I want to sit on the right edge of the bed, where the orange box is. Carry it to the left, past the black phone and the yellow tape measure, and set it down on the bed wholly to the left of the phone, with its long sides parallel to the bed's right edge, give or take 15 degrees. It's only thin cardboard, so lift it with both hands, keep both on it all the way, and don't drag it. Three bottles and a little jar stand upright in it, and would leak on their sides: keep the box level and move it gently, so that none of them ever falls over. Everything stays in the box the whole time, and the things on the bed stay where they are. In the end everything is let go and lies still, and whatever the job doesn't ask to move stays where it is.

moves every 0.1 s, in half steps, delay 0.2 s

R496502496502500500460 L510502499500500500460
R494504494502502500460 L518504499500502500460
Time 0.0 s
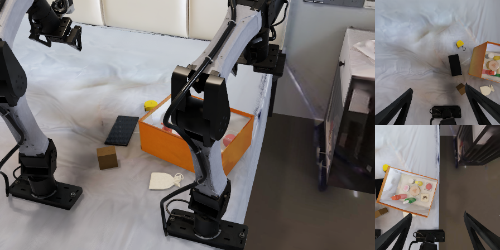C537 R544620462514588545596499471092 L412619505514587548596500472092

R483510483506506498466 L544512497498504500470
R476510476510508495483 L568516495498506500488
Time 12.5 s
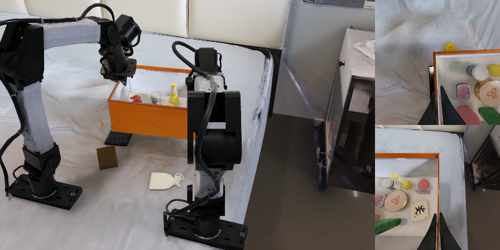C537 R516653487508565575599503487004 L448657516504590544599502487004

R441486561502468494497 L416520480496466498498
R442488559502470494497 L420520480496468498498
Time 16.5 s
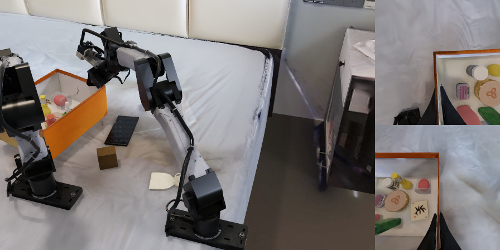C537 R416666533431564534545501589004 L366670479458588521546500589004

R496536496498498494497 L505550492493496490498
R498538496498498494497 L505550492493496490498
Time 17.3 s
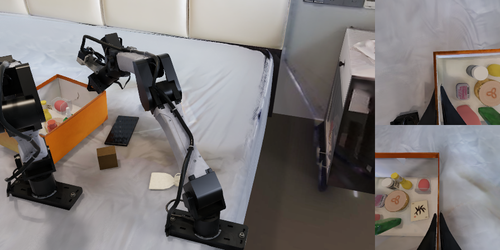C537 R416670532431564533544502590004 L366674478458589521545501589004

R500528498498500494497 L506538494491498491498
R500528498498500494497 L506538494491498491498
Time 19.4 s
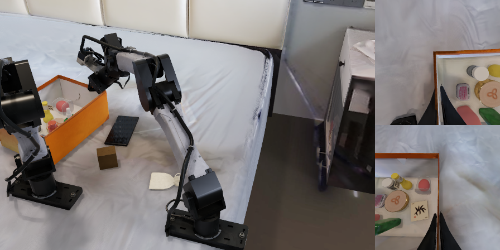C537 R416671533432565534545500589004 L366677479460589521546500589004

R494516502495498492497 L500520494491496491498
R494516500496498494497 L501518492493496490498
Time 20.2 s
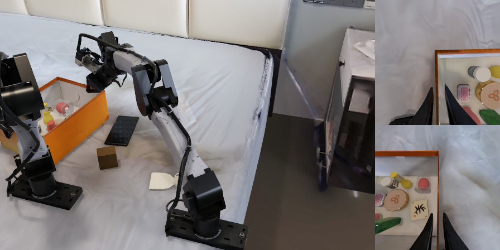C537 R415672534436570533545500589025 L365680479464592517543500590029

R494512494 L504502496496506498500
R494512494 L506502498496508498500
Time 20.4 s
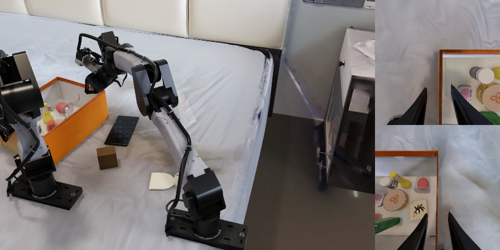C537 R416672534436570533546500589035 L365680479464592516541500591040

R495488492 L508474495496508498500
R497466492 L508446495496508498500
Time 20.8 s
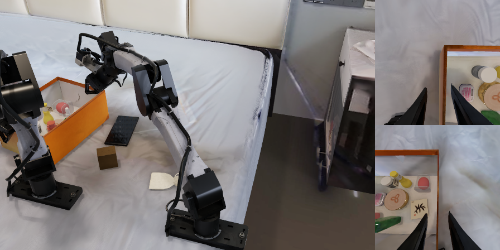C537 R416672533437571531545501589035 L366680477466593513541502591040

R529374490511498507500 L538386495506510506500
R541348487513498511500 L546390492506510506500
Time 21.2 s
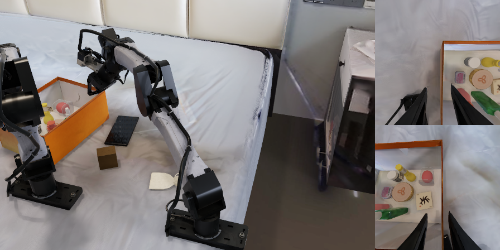C537 R420670529441576525545506589035 L370665475467594512541502591040

R513368491519496517500 L523454490500504504500
R507394485513496513500 L518460495500506504500
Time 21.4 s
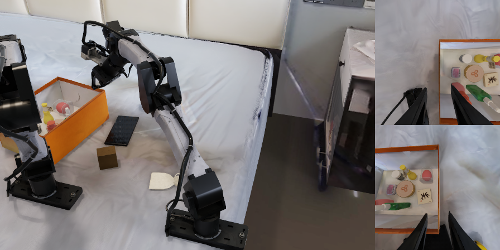C537 R424664529441576527546504588035 L373659474467593514541501591040

R503412490511496513500 L508470499502506506500
R499430492509496511500 L504480500500508506500
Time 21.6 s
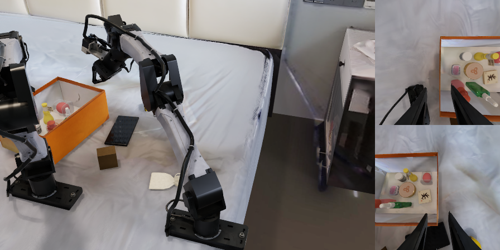C537 R425658529440575529546503589035 L375657473467593513541501591040

R496432494511496511500 L504484498498510504500
R496430494511496511500 L504484498498510504500
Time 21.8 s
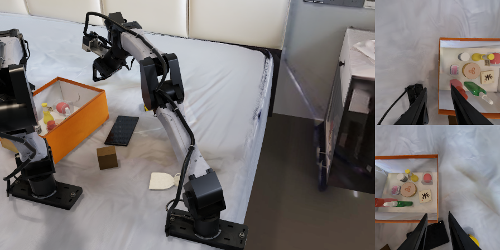C537 R426657529440574529546503589035 L375656474466593514540501592040

R496430494511496511500 L504484498498510504500
R496430494511496511500 L504484496498510504500
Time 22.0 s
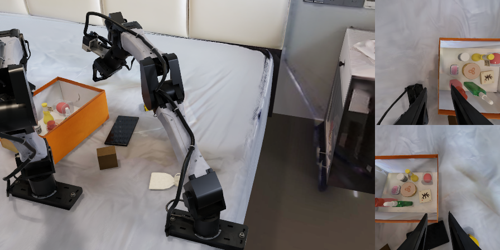C537 R426657529440575529546502589035 L375656474466593514540501592040

R496430494511498511500 L504484498498510504500
R496430494511498511500 L504484498498510504500
R496432494509498511500 L504484498498510504500
R496430494509498511500 L504484498498512504500
R496430494511498511500 L504484498498512502500
R494428496511498513500 L502486500500510502500
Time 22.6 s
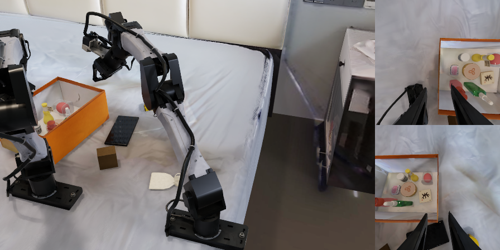C537 R426657528440575529546503589035 L375656474466593514539501592040

R494428496511498513500 L502488498498510502500
R494430496511498513500 L504490498498510502500
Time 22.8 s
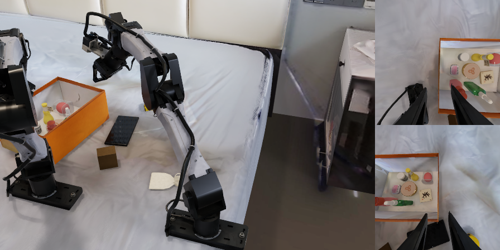C537 R426658528440575528546503589035 L375655474465593514540501592040

R494430496511498513500 L502490498498510502500
R496430494511498511500 L502490500498510502500
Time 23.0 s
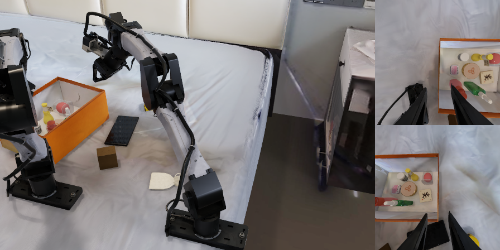C537 R426657528440575529546503589035 L375655473465593514540501592040

R496430494509498511500 L502490500498510502500
R496430494511498511500 L502490500498510502500
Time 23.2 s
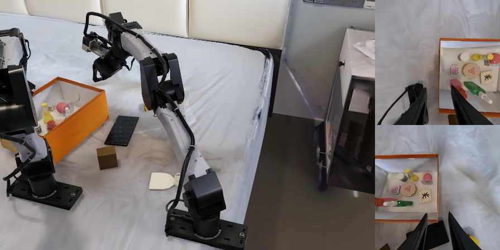C537 R426657529440575529546502589035 L375655473465593514540501592040

R496428494511498513500 L502490500498510502500
R494428496511498513500 L502490500498510502500
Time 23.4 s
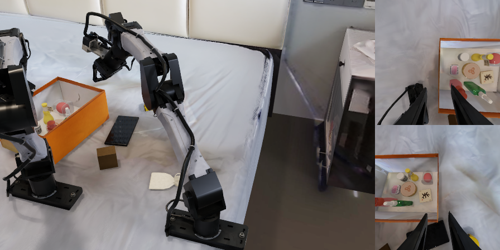C537 R426658528440575528546503589035 L375655473465593514540501592040

R496428494511498511500 L502492500498508502500
R496426494511498513500 L502494500500506502500
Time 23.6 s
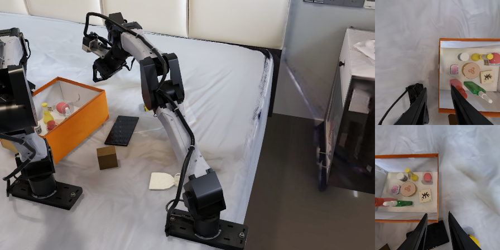C537 R426658529440575529546503589035 L375655473465593515541501591040

R496426494511498513500
R496426494511498511500
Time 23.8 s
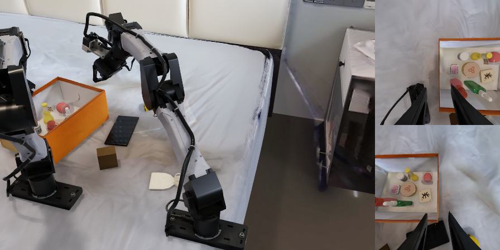C537 R426658528440575529546503589035 L375654473465593515542501591040

R496426494511498511500
R496424496511498513500
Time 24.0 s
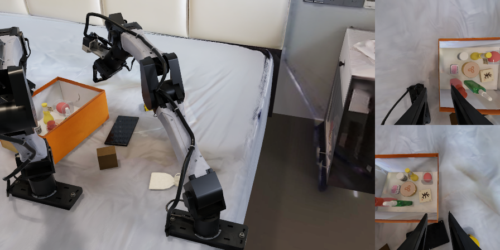C537 R426658528440575529546503589035 L375654473465592515543501590040

R494424496511498513500
R496424496511498513500
R494424496511498513500
R494424496511498513500
R494424496511498513500
R494424496511498513500
R494424496511498513500
R496428496511498511500
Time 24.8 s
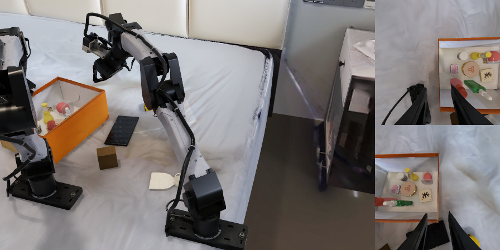C537 R426658528440575528546503589035 L375654473465592516544501590040

R498440498511498509500
R498464500506500506500
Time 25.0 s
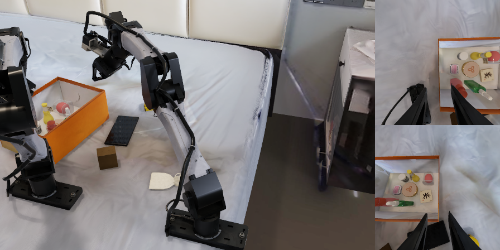C537 R426655528438573529545502589035 L375654473465592516544501590040

R500490502
hold
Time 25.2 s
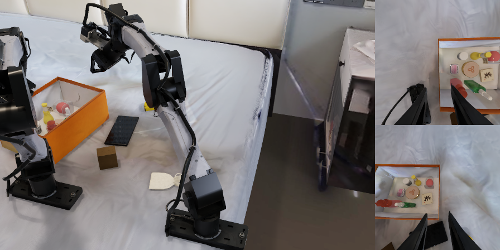C537 R425648528436570531544500590035 L375654473465592516544501590040

done
